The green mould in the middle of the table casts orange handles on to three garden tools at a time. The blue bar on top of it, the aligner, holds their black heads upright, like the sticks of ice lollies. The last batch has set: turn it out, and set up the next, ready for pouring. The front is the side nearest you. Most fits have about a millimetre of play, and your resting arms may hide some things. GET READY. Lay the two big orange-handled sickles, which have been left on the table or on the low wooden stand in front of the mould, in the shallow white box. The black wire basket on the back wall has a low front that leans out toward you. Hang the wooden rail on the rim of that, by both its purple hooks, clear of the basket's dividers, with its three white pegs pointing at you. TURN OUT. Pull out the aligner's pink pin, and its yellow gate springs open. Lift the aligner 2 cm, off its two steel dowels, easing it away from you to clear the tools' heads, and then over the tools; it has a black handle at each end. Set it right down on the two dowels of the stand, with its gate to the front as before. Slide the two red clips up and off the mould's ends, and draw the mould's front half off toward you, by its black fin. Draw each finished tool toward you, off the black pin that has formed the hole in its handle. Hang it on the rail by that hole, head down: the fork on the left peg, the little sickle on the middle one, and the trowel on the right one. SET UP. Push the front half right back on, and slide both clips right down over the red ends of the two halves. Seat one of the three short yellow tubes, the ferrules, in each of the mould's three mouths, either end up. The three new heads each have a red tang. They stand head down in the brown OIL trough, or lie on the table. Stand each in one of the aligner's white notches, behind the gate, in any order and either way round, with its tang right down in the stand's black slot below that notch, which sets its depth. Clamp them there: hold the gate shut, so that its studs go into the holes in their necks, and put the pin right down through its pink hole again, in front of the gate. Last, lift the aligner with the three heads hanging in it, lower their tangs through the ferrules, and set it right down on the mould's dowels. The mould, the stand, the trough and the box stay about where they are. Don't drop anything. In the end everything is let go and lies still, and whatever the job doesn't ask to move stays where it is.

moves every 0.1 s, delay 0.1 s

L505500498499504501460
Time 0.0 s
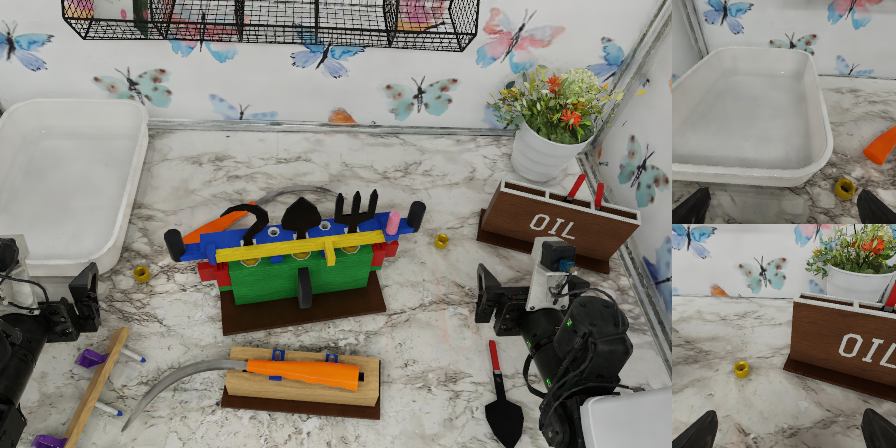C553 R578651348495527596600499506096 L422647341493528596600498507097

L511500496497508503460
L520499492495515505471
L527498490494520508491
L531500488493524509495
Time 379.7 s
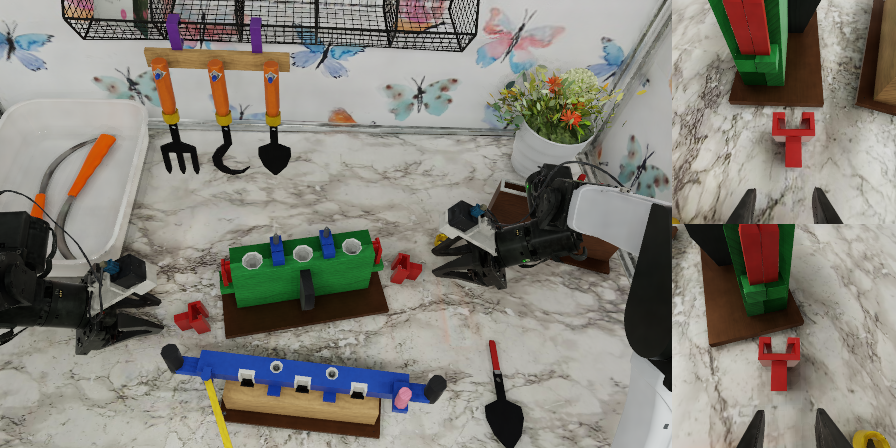C553 R553665357421560510511497599035 L454664332576561522524504403038

R498499493496500502500 L503499496497500497500
R498500494496500502500 L503500496497500498500
R498500494496500502500 L502500497498500498500
R498500494496500502500 L502500497
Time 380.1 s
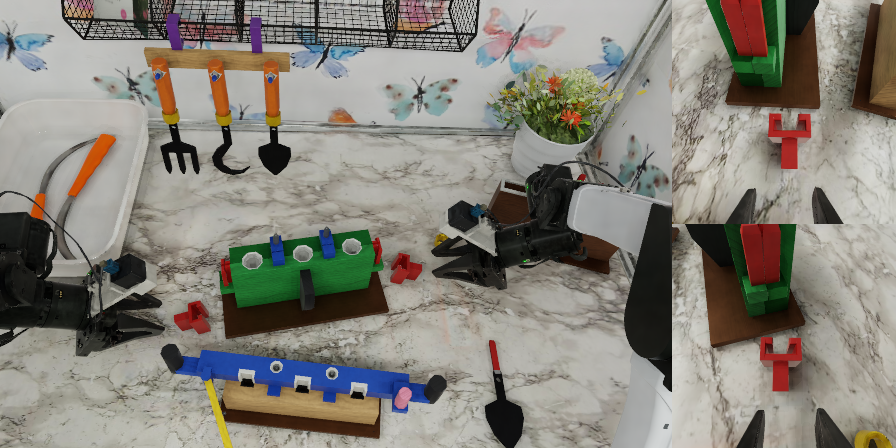C553 R553665357421560510511497599035 L454664332577560521524503403038

R498500494496500502500 L502500497
R498500494496500502500 L502500497
R498500495497500502500 L502500497
R499500496 L502500497
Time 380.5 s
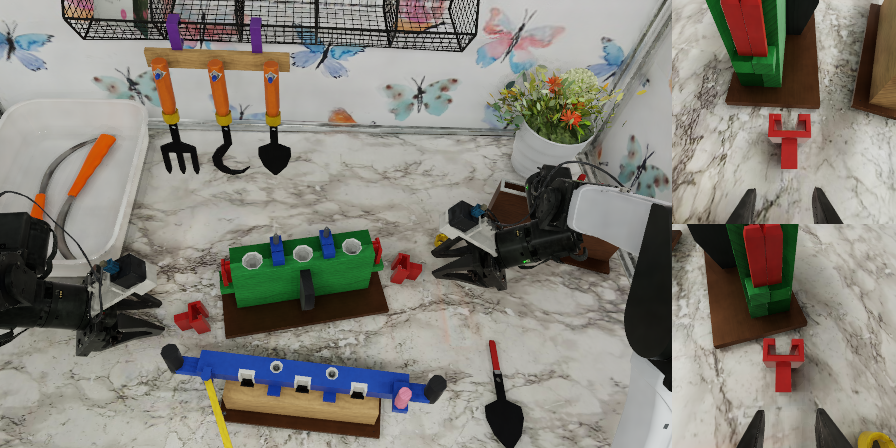C553 R553664356420560509511498599035 L454664332577560521524503403038

R499500496 L502500497
R499500496 L501500498
R499501496
R499501496
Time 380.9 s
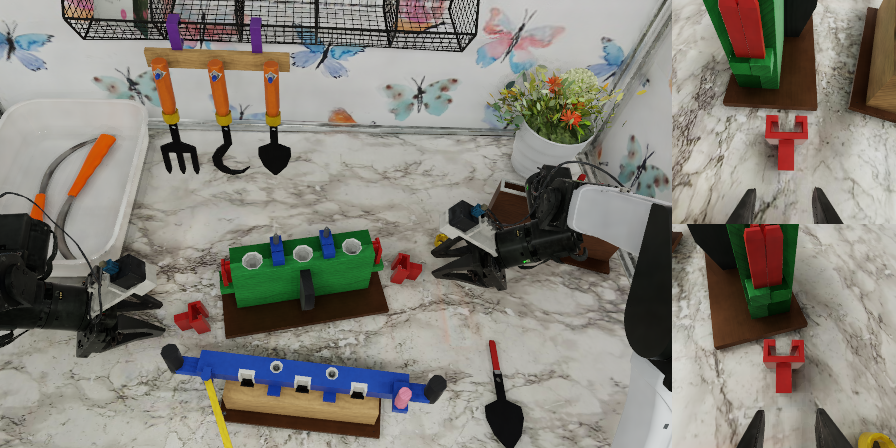C553 R553664356420559509511498599035 L455664331578560520524501403038

R499501496
R499501496
R493505497498500501494 L507505501499500500492
R488509498498500501494 L512509503500500500492
R485512499 L514512504500500500495
R487511499 L509511505
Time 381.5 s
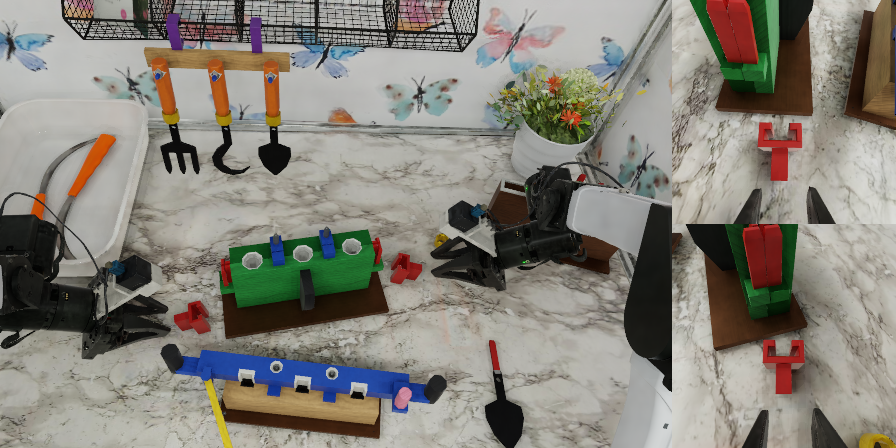C553 R552665356420559510511499599030 L457664330578559519523500403031

R486510499 L506511507
R487511498 L505512506
R487512497 L506513505
R487512497 L506514505
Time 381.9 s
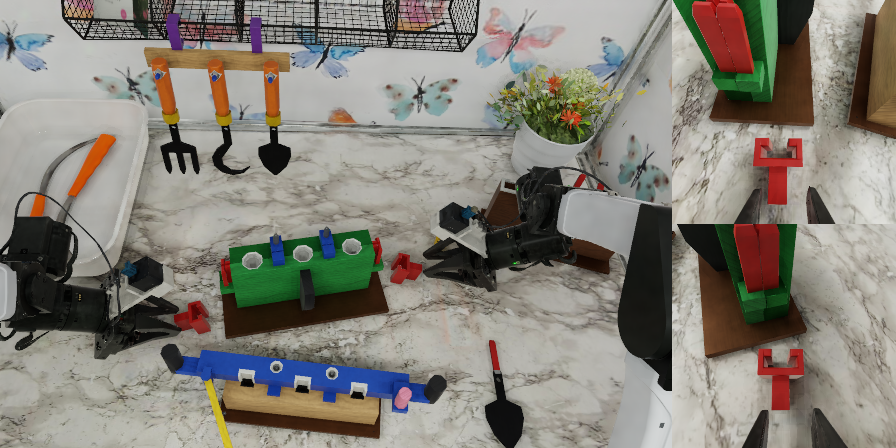C553 R550666357420559511511497599030 L460666331579559519523500403031

R487513496497500500500 L505513506
R486513495496500500500 L505513506
R488513494496500500500 L503512505
R490512493496500500500 L501511505
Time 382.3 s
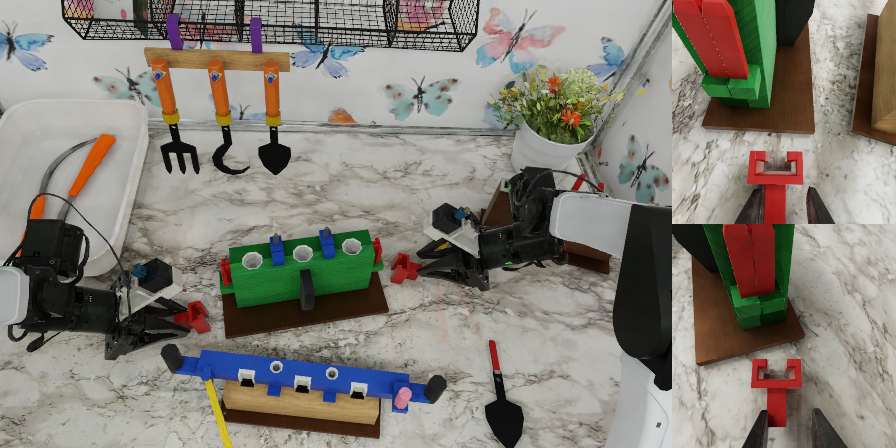C553 R548667358420559511511496599030 L463667331579558519523500403031

R492511493495500500500 L498510504
R493510492495500500500 L497509504
R493510492495499500500 L497510503
R494510492495499500500 L497510503
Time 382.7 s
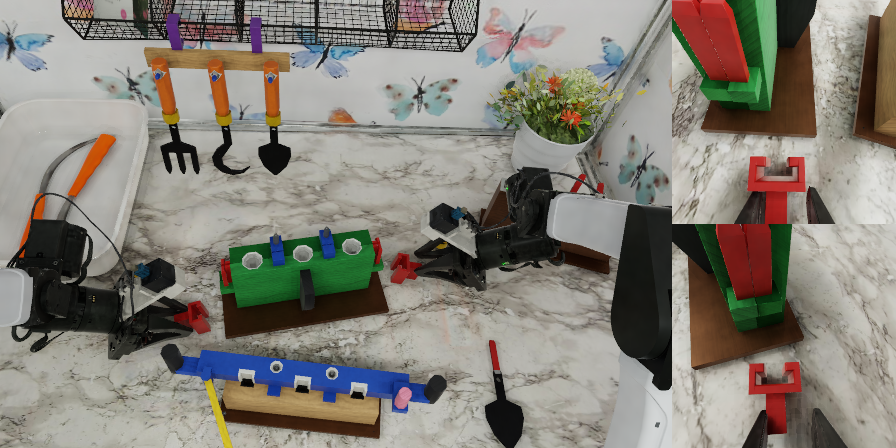C553 R547668358420558512512496599030 L464667332579558519523500403031

R494510492495499500500 L497510503
R493510492495499500500 L497510503
R493510492495499500500 L497510503
R493510492496499500500 L497508502
R494510492495499500500 L498505502
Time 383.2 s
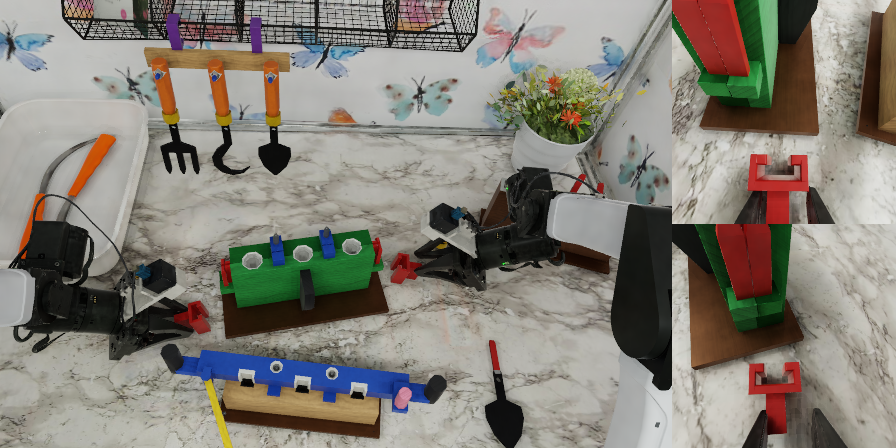C553 R547668358420558512512496599030 L463669332579558519524500403031

R493510492495499500500 L498502502
R493510492495499500500 L499502501
R493510492495499500500
R493510492495499500500
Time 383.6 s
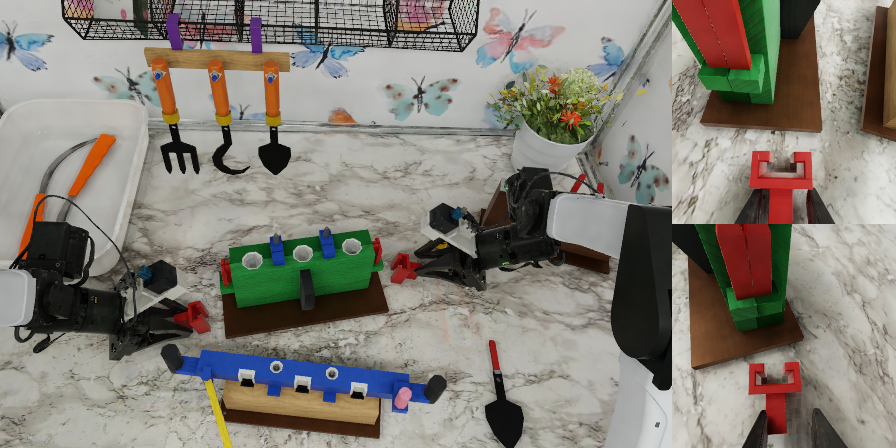C553 R547668358420558512512496599030 L463669332578559519524500403031

R493510492495499500500
R494510492496499500500
R495509492496499500500
R496509492495500500500
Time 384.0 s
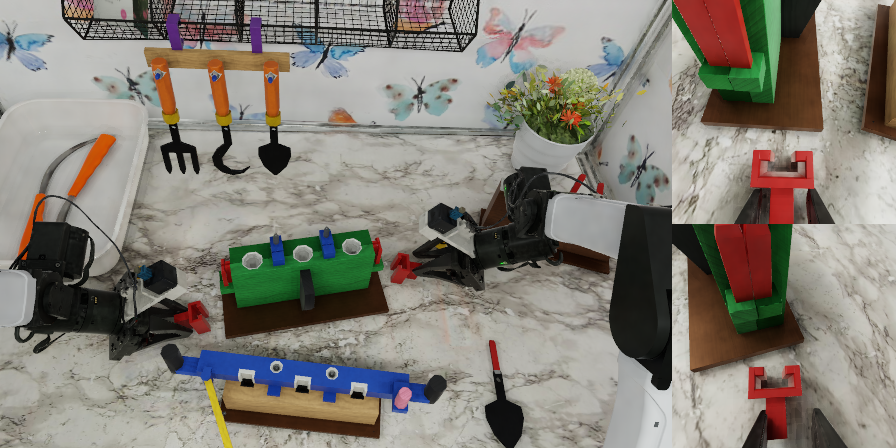C553 R546668359420558512512496599030 L463670332578559520524500403031

R497509492495500500500
R497509491495500500500
R499507491495500495500
R501505491495500491500
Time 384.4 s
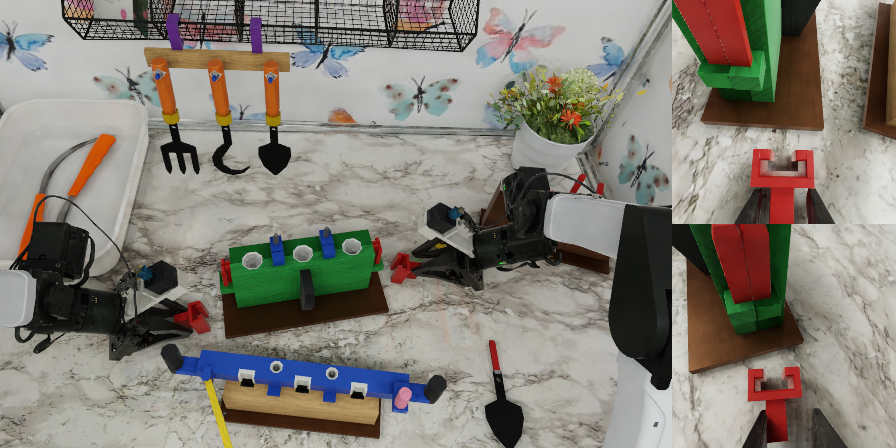C553 R546668359420558512512496599030 L463670332578560520524500403031

R503504491494500488500
R504501492495500486500
R503500494496501488500
R501500498498501491500
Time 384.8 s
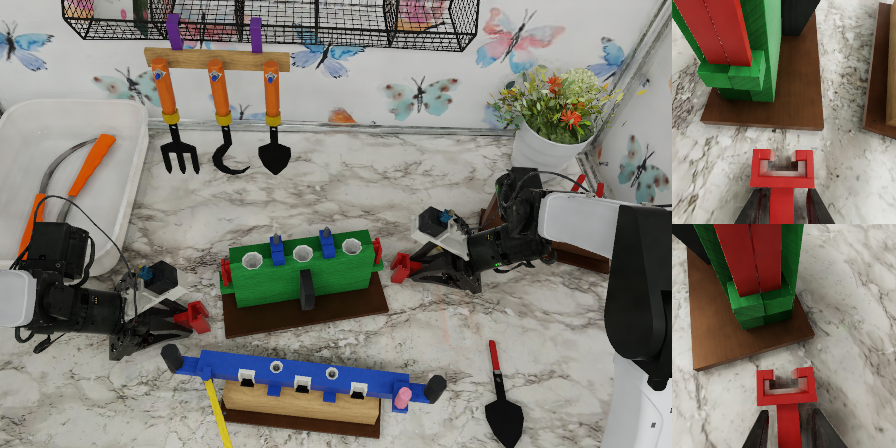C553 R545670356424565508511501599030 L463670332578560520524500403031

R504496504502502493500
R505496507503502495500
R504497508504502496500
R504496508504502496500
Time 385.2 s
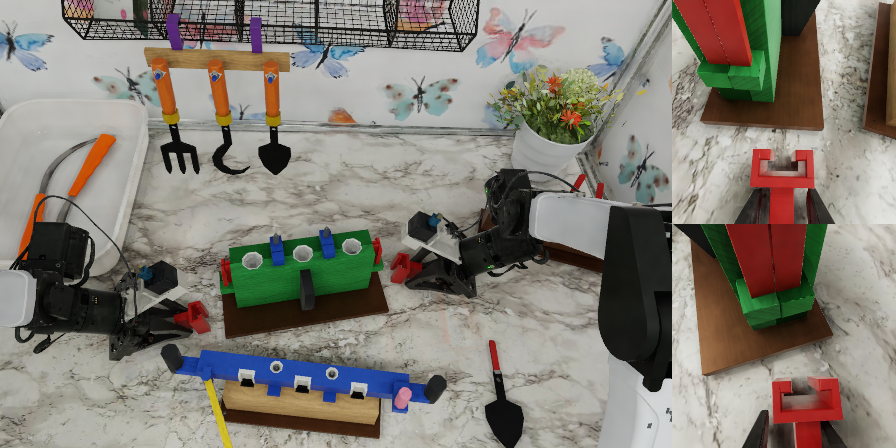C553 R544672355427568505510504599030 L463670332578560520524500403031

R504496508505502496500
R506495508505502497500
R507495508505502497500
R507494509505502497500
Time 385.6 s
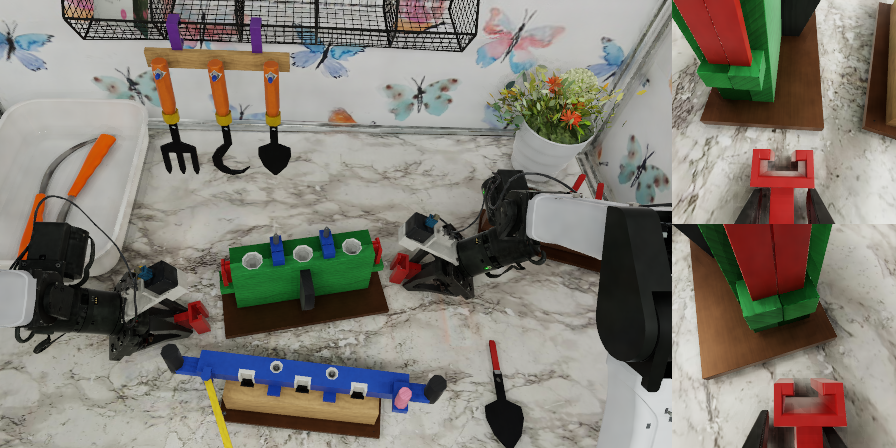C553 R543672354427568504510505599030 L463670332578560520524500403031

R507494509505502497500
R507494509506502497500
R507494509506501497500
R507494509506501497500
R507493510506501497500
R507493510506501497500
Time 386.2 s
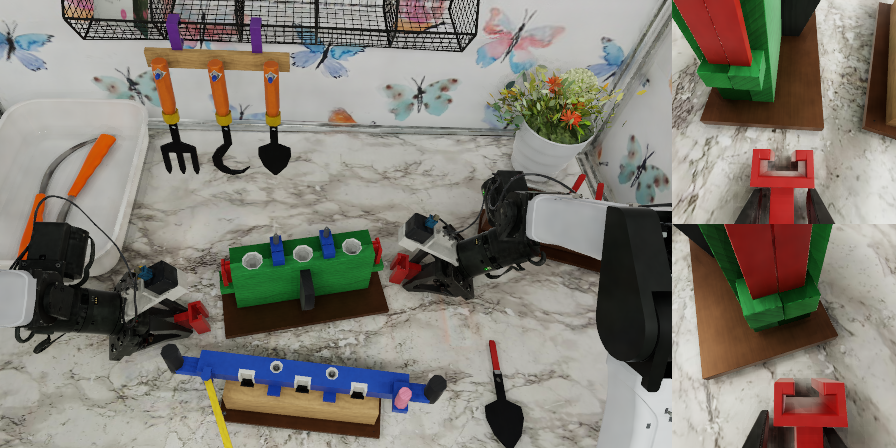C553 R543673354427568504511505599030 L463670332578560520524500403031

R507493510506501497500
R507493510506501497500
R507493510506501497500
R506493510506501497500
R506493509505501497500
R505493508505501497500
R505493507504501498500
R505493507504501498500
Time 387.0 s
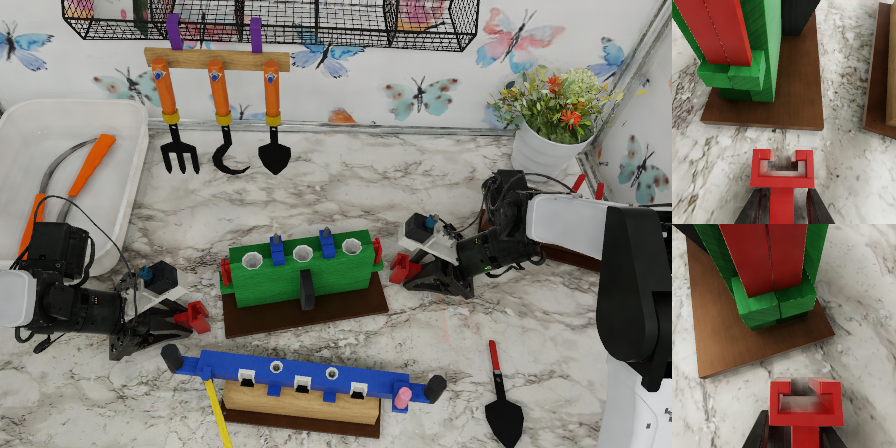C553 R543673355427569505511504599030 L463670332578560520524500403031

R505493507504501498500
R504493507504501498500
R504493507504501498500
R504493507504501498500
R504493507504501498500
R504493506504501498500
R503493506504500498500
R503493505504500498500
R503493505503500498500
R503493504503501499500
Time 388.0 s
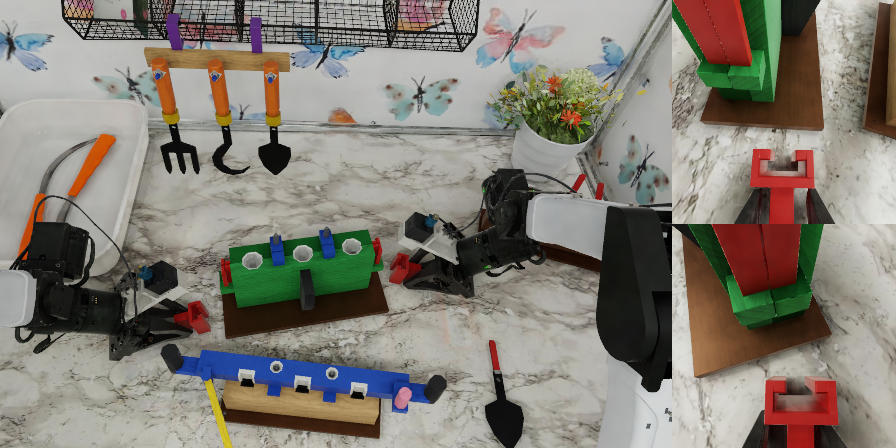C553 R544673355428569506511503599030 L463670332578560520524500403031

R503493504503501499500
R502493504503501499500
R502493503
R502493502
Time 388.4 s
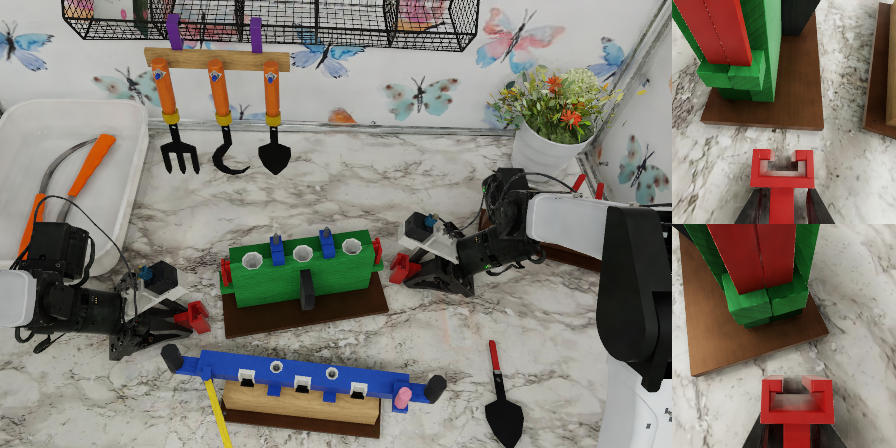C553 R544673356428569506511502599030 L463670332578560520524500403031

R502493502
R502493502
R503492502502502497500
R504491502502505495500
R506490501502508492500
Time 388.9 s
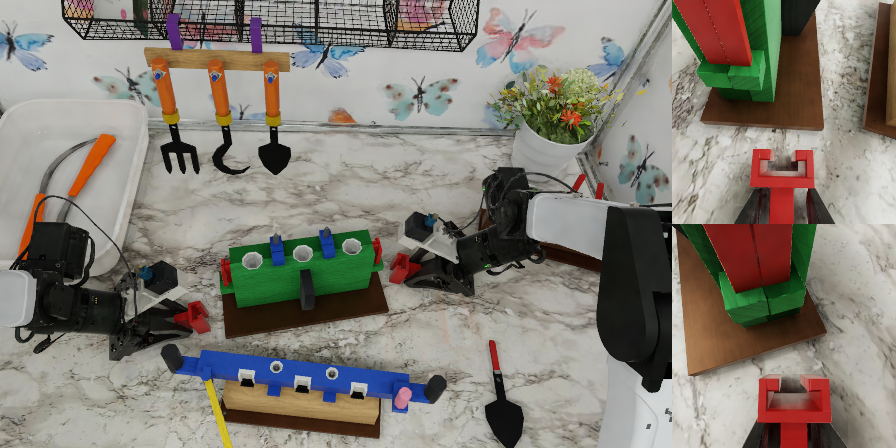C553 R544673356429570507512501599030 L463670332578560520524500403031

R507489501503510491500
R504489502503507493500
R501490503503504496500
R500493503502502499500
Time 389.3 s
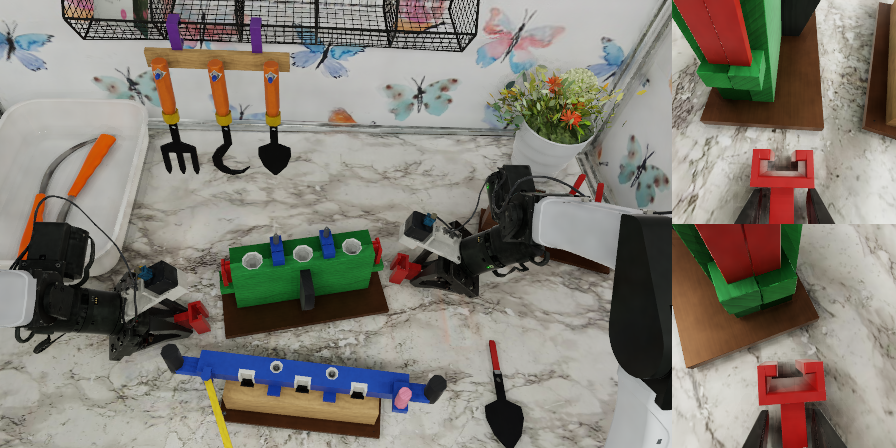C553 R546672356436576513519499598030 L463670332578560520524500403030

R499494501
R498493500
R498493500
R498493500
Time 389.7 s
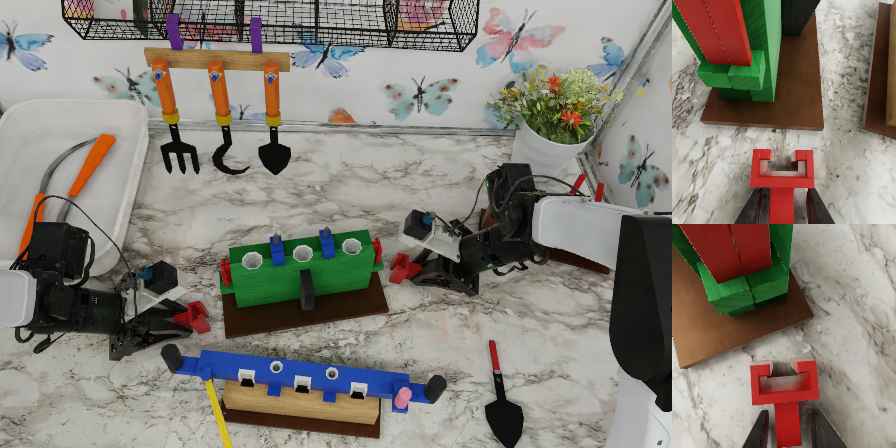C553 R547672356437577514520499598030 L463670332578560520524500403030

R498493500
R498493500
R498493500
R498493500
R498493500
R498494500
R498496500
R498498499
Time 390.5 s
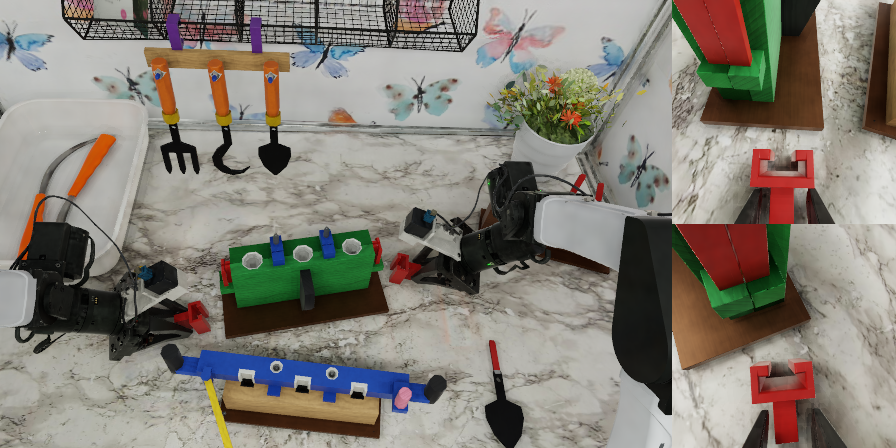C553 R547671357437576515520498598030 L463670332578560520524500403030

R498498499
R498498499
R498498499
R498498499
R498498499
R499498499
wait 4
R498499499 L500500500500500500470
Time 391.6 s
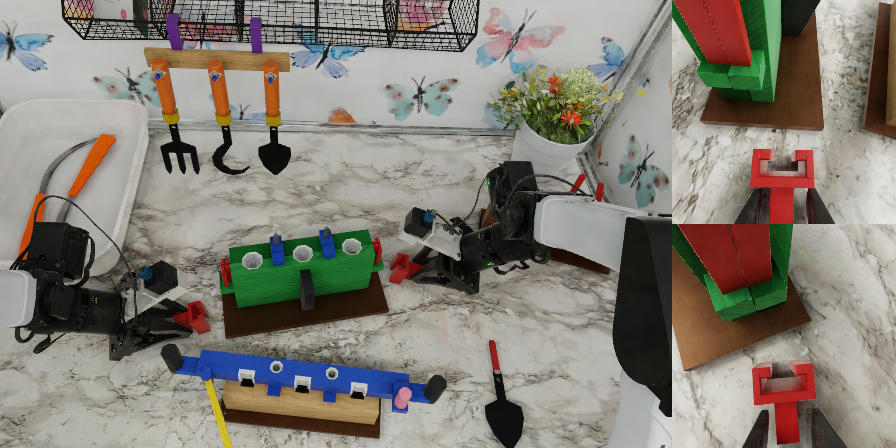C553 R547670357437576515520497598030 L463670332578560520524500403030

R496499499 L500500500500500500470
R496499499 L500500500500500500488
R497499500 L500500500500500500489
R498499501500500500470 L500488500500500500489
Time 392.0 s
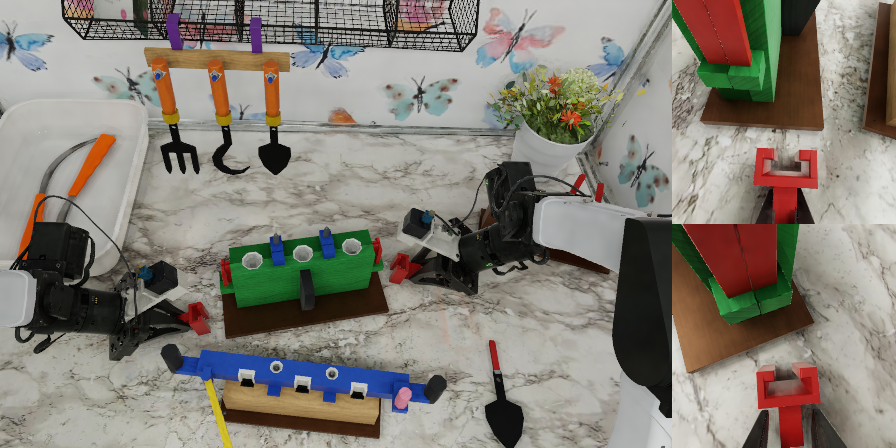C553 R546670356437576515520498598030 L463670332578560520524500403012

R499499501500501500470 L500477500
R499499501500501500488 L500464500
R500501501500500500489 L500452503
R500488501500500500489 L504440513503501502490
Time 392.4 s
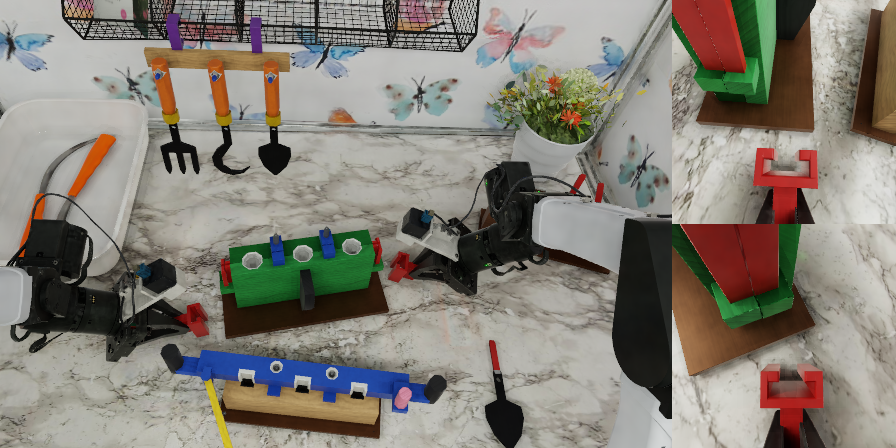C553 R546670356437576515520498598011 L463666331578560518524498403012

R501476501 L508435517501502504490
R500463502 L511436520498503506490
R500454504501499499490 L511439518496502508490
R496451505500494497490 L510459510495501507490
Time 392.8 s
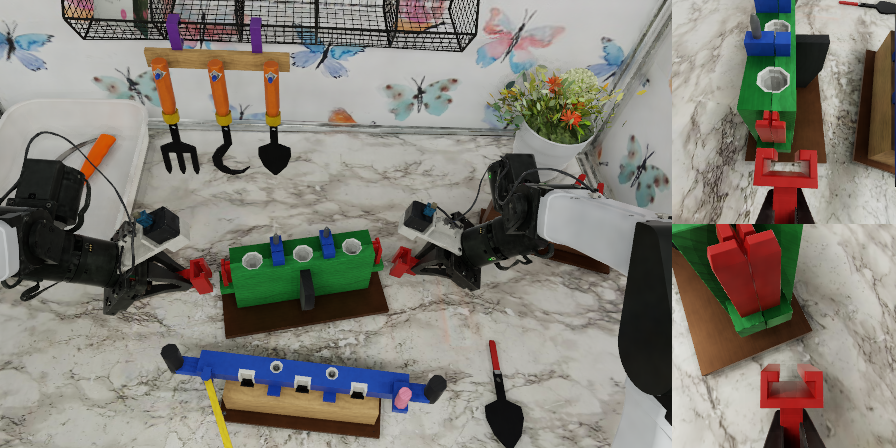C553 R546664356437576515520497598011 L466647340577561519521504402012

R493454503498490495490 L510481503493500506490
R492465500496488493490 L507500497492499505490
R493474492493486492490 L506508499493498504490
R495488485490486491490 L505505503497498503490
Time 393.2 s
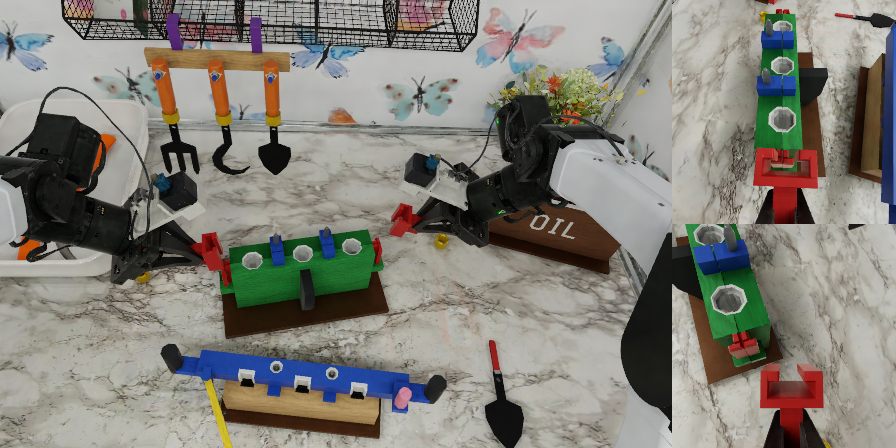C553 R542644361437576516513490599011 L470640341575565514518500402012

R497495483489486491490 L505501506
R498498482489488492490 L505500507
R500504486491491494490 L503499507502498501490
R498510487491490495490 L501498507503498501490
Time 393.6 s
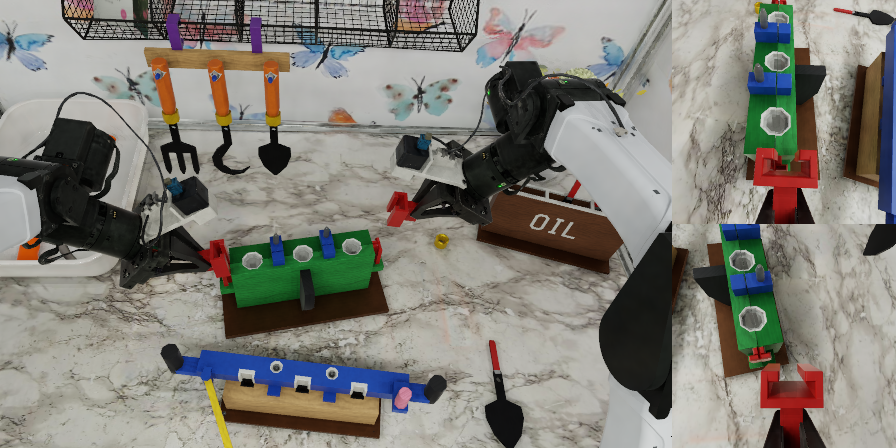C553 R540636360440580507501492600011 L472642341574567512519497402012

R495515489492489495490 L499497506503498501490
R493516491493488496490 L499498505
R493517492494490496490 L499498504
R495517493495491497490 L499498503
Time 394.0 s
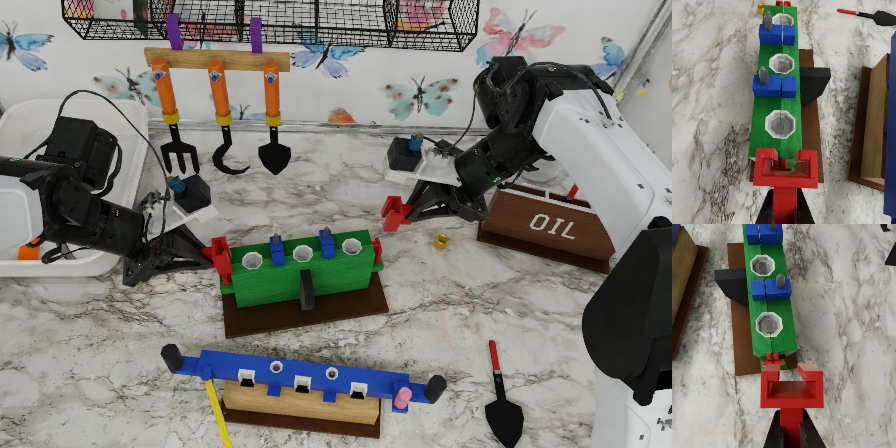C553 R538636357442582499491495600011 L473642342573567513520498402012

R496517495496492497490 L499498503
R496519497496493497490 L499498503
R496518498496494497490 L499498502
R498516498496495498490 L499498503
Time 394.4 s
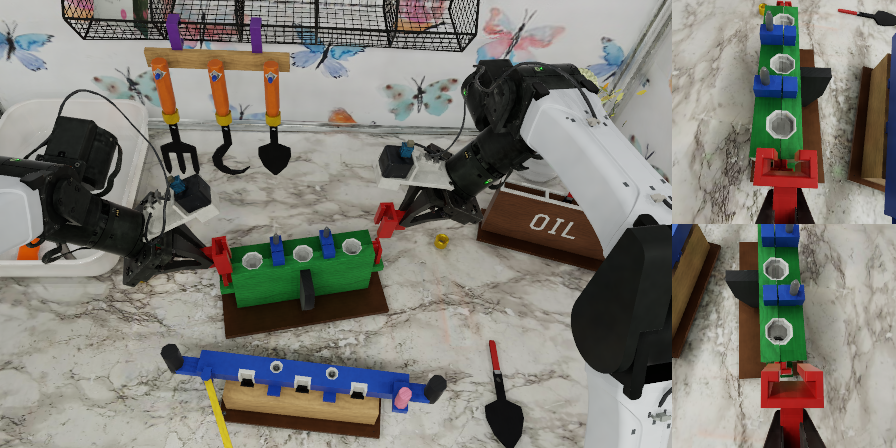C553 R536638356443582495485496599011 L473642342573567514520498402012

R500514499496497498490 L499498503
R502513499496498498490 L499498503
R502513499496498498490 L499498503
R502513499496498498490 L499498503
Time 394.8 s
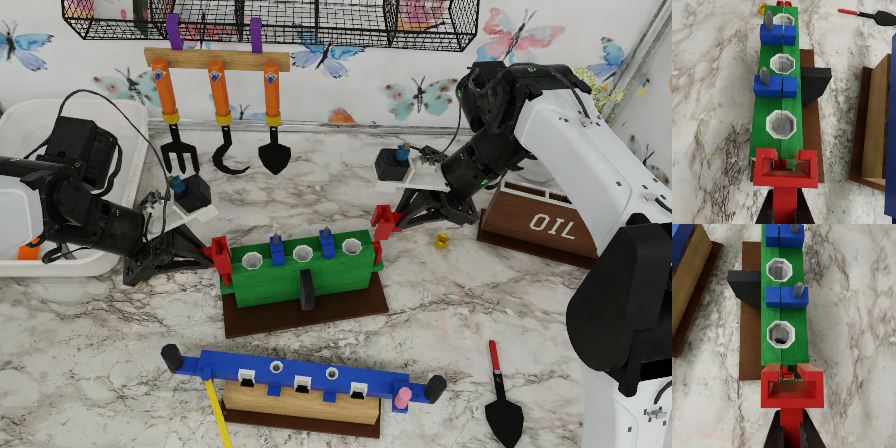C553 R535638356443582494483496598011 L473642342573567514520498402012

R502513499496498498490 L499498502
R502513499496498498490 L499498502
R502513499496499498490 L499498501
R502513499496499498490 L499497500
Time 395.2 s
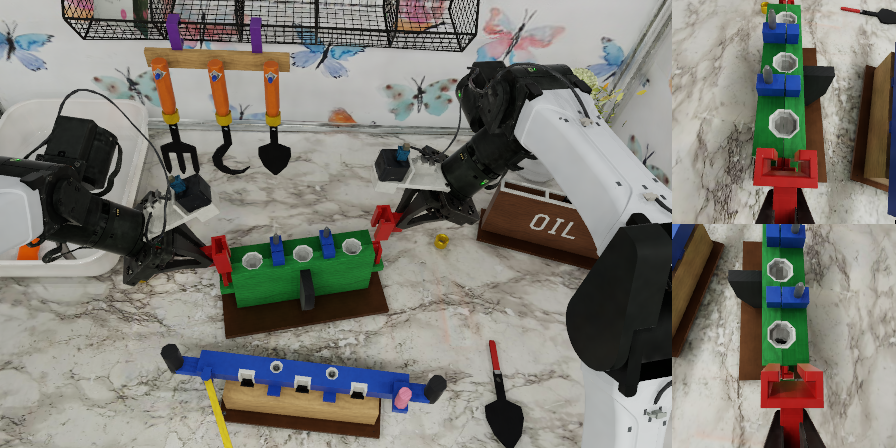C553 R535638356443582493483496598011 L472642342573567515520499402012

R502513499496499498490 L500497500
R502513499496499498490 L500497500
R502513499496499498490 L500497500
R502513499496499498490 L500497500
R502512499496499498490 L500497500
R502508499497499498490 L500497500
R501503500 L500497500
L500497500
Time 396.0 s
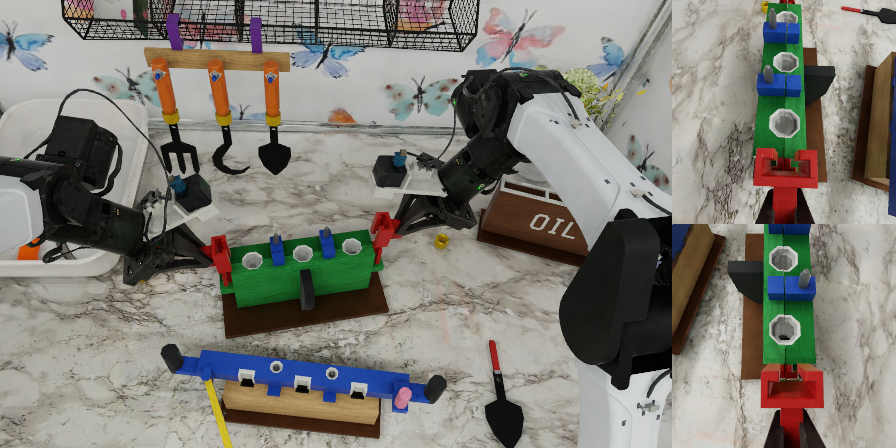C553 R535642356445583490482500598011 L472642342573567515520499402012

L499498500
L499498500
L500498500
L500498500
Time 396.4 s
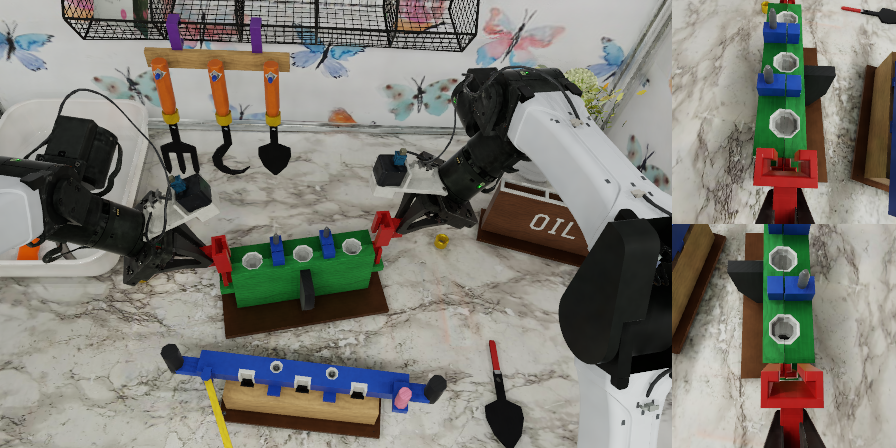C553 R535641356445583490482499598011 L472642342573567515521499402012

L500498500
L500498500
L500498500
L500498500
R500501500500500498490 L498501499500499503490
R500502499500500497490 L497503499499498506490
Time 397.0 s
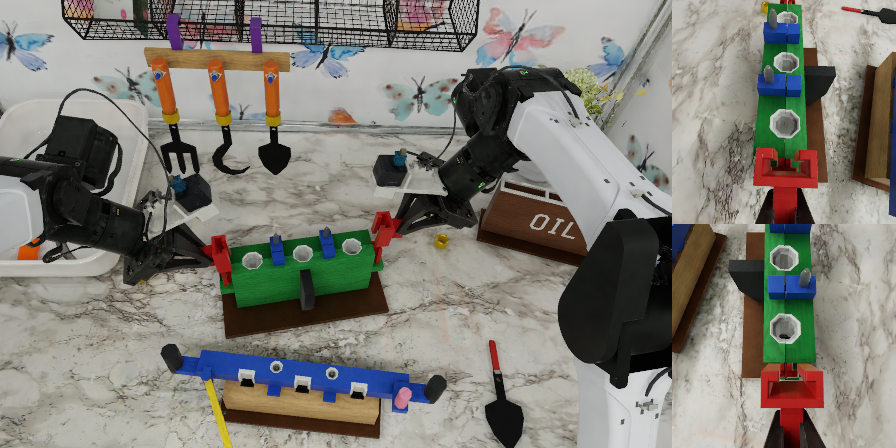C553 R535641356445583490481500598011 L472642343572567515521499402012

R500503499500499493490 L498503499499498505490
R500504498500499491490 L498503499499498504490
R501504499500500492490 L498501499
R502503498499501495490 L498500499
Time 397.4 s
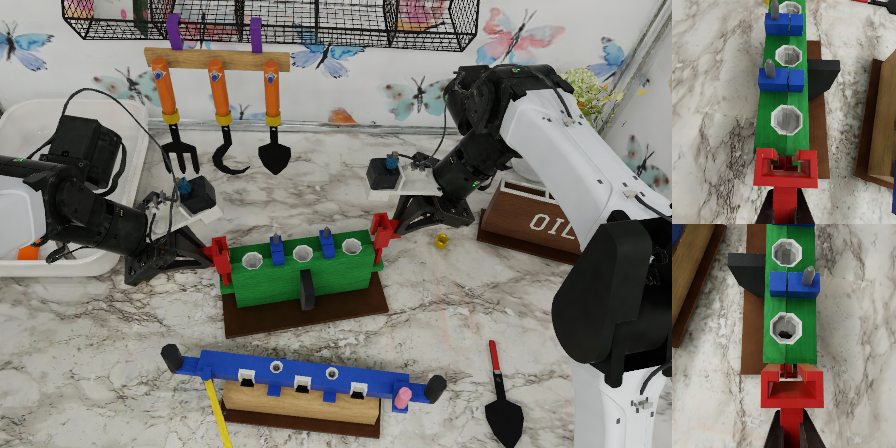C553 R535642356450586490479499598011 L472643343569570516522501402012

R503502499499502497490
R503501500499502499490
R503501500 L499500498
R502501500
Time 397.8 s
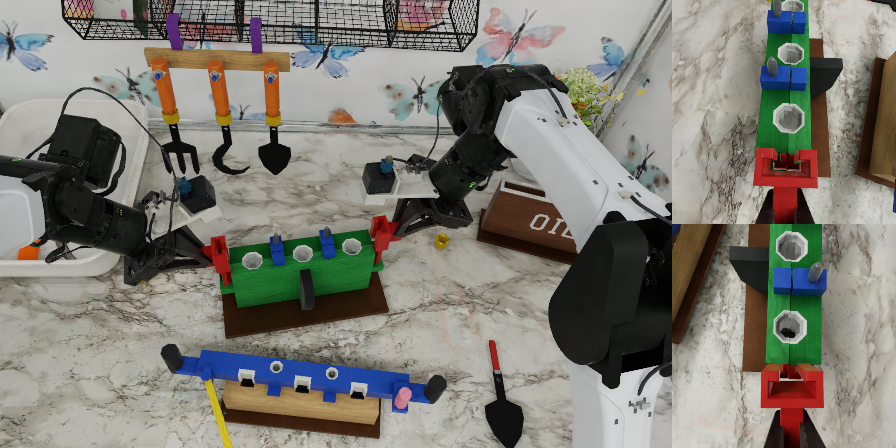C553 R535643355453588490478500598011 L472643343569571517523501403012

R502501500
R502501500
R502501500
R502501500
R502501500
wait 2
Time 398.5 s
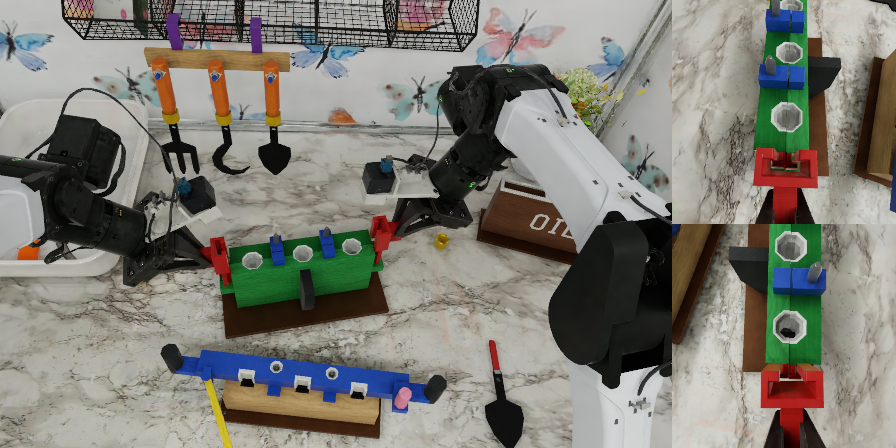C553 R535643355453588490479500598011 L472643342568571516523500403012

hold
hold
hold
hold
